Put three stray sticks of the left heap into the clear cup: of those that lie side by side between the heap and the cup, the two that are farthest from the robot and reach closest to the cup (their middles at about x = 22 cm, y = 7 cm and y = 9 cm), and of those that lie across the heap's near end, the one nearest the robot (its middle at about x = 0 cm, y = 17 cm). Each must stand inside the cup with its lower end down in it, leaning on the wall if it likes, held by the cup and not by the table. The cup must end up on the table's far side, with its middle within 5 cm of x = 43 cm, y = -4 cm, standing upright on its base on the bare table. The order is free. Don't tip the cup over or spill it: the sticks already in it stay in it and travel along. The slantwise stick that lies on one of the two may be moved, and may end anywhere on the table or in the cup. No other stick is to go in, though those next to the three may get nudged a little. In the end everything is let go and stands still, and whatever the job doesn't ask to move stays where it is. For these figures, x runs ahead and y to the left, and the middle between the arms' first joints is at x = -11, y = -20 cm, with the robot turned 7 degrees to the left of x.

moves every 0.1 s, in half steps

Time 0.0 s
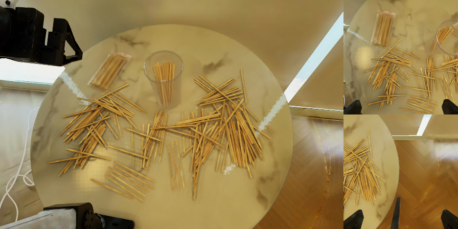C562 R575563294504589544599503485095 L441562315508589546598500482095

R490496523506490500460 L494510498495484496460
R481494550513478500460 L490518494491466492460
R457496587517462502460 L488538487484446489460
R436498614521448503476 L487554481480432486465
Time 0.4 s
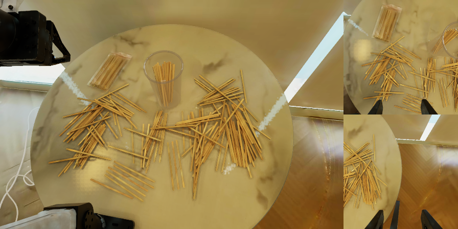C562 R574563299501588547600503491046 L440564314505590543600497494046

R411500632525438505486 L488568474478422486475
R397502636526432507500 L485572471478414489492
R380504631528430508500 L484570473482410493500
R371506626526430509500 L484570473484408497500
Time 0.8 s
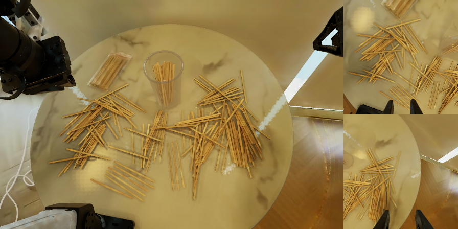C562 R557568321481584551596506528033 L439579308496597525593494536021

R361508613526432509500 L482572472489406501500
R356510603528434511500 L482574472492404506500
R349514590528434511500 L481576470495404512500
R346516581526436512500 L479574469498406517500
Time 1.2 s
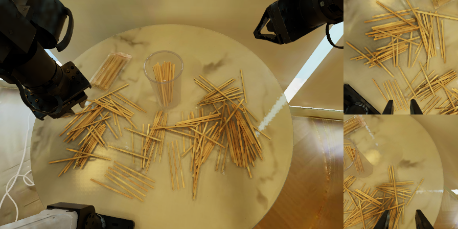C562 R535573337461578548582505558033 L438593302485598511570503571021

R341518572525438514500 L476574469502406523500
R339522562524438512500 L474576469505408525500
R336530549521440513500 L474576469509412529500
R336536541520442514500 L474576469512414532500
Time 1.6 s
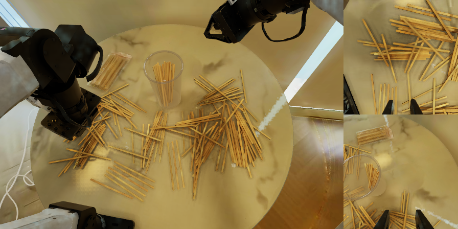C562 R510580346444573540561503580033 L436606296472596500535510593021

R351542530514450512500 L474570475515422534500
R364548523509458511500 L474564478520426535500
R398538518506470508500 L474554481521438534500
R426528513503478508500 L477548480521448531500
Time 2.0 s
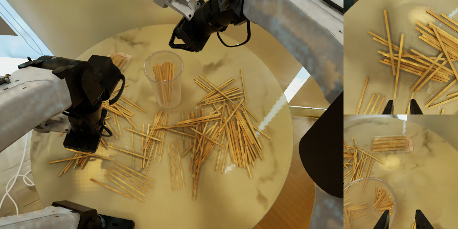C562 R490589350436570530544502590033 L434617292460591495502507600021

R458510509503486505500 L479534482515462526500
R478498505503492505500 L482526482507474522500
R484494500503494505500 L485512487504486517500
R487498497500494506500 L488504490500492513500
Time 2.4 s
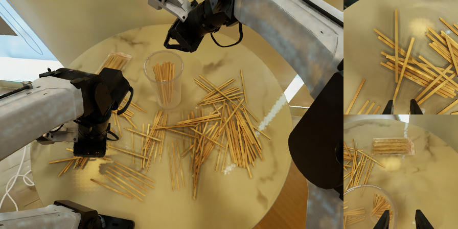C562 R488590352435569530542500591033 L433622291454589494489501599021

R488498495499494504500 L488498490499496510500
R487500494499494504500 L489498488497498510500
R488500495499494504500 L489498488495500509500
R491502495 L488498487495500509500
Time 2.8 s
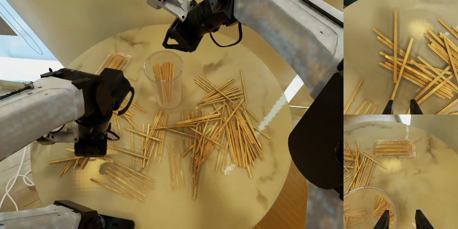C562 R487589351433568529541501591033 L433622291453588495488499599021

R494502498 L489498485493500508500
R497504500 L490498487495500506500
R499504502 L493498489495500503500
L497498492
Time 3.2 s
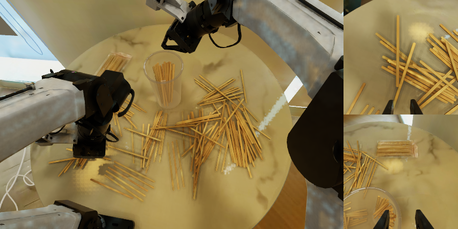C562 R486590351432568528539502592033 L432622290451587494488500599021

L500498494
hold
hold
hold
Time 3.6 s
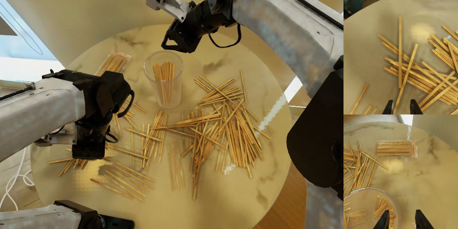C562 R486590351432568528539502592033 L431621289450586492488502599021

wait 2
R497508495497500497500 L493510508504504501500
R493518489494500498500 L483520514507506504500
R495532488491500495500 L477532509506504505500
R498546490488502495500 L474538509507502504500
R504552493487502494500 L478536510506500502500
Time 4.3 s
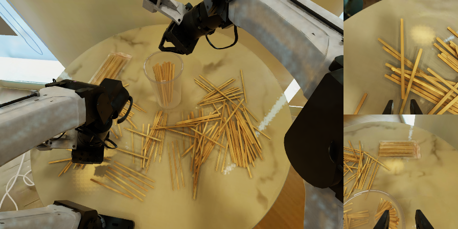C562 R484591350432568526538503592033 L429626288448585492489502599021

R507556492487504494500 L484536513507500501500
R508548494488504495500 L491528513506502500500
R508538494490504497500 L494524510504502501500
R505526497493504496500 L495516509
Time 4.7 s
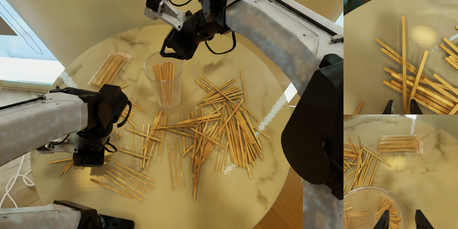C562 R484595350432570524538505592033 L427630287448585492488502599021

R505524497493504496500 L495514506503500500500
R507524495493504496500 L496508507
R507522495493504496500 L496506507
R507520495493504496500 L496504507
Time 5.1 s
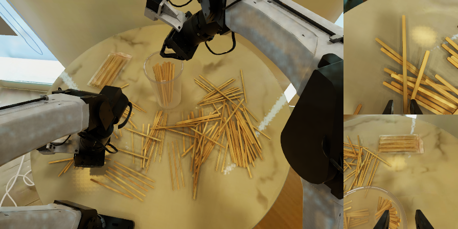C562 R484596350433570524538505592033 L427631287447585492489502599021

R507520495493504496500 L496504507
R505516497495502496500 L496504507
R505512497 L496504507
R504506498 L498504506
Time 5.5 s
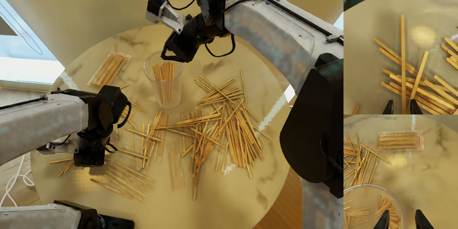C562 R485598349434571523539507592033 L427631288448585492488502599021

R503502497 L497502503
hold
hold
hold
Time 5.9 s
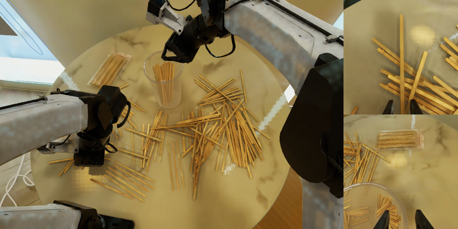C562 R485598349434572523540507592033 L427632288448585493489501599021

hold
hold
R500498500500500500474 L500500500500500500479
R500498500500500500474 L500500500500500500479
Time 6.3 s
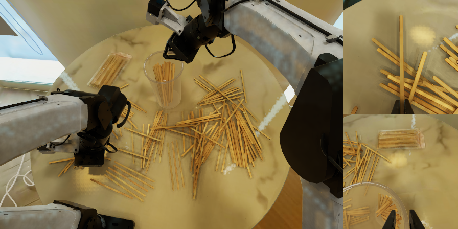C562 R485599349434572523540507592014 L427632288448585493489501599005

R500498500500500500488 L500500500500500500494
hold
hold
hold
R504482514503510503500 L499482489494500500497
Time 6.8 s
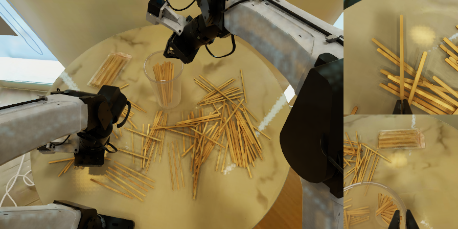C562 R485599349434572523540507591009 L427632288448585493489501599004

R506466526506518502500 L500466479489500501497
R516458537507538504500 L511446499494502495497
R522452545510554503500 L526432528503502487497
R532450549510568503500 L539426549510502479497
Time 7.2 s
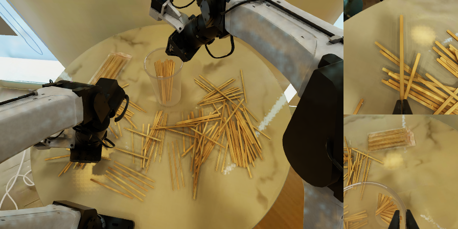C562 R487599352439573531554509584009 L428625290449586493489501599004

R539448549510576503500 L548430552510502477497
R544450553512580505500 L553434546508504475497
R547450553513584503500 L556436543508504472497
R548452552513582503500 L559438542508506472497
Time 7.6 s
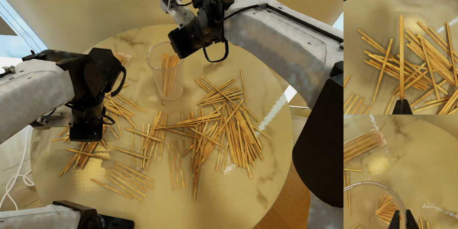C562 R492598356456575549580508559009 L434614300458591501489494599004

R548454552513582503500 L561438542509508471497
R549456547513580503500 L564438545510508469497
R552460547514578502500 L566440543509508468497
R549462547514576502500 L569440546509510468497
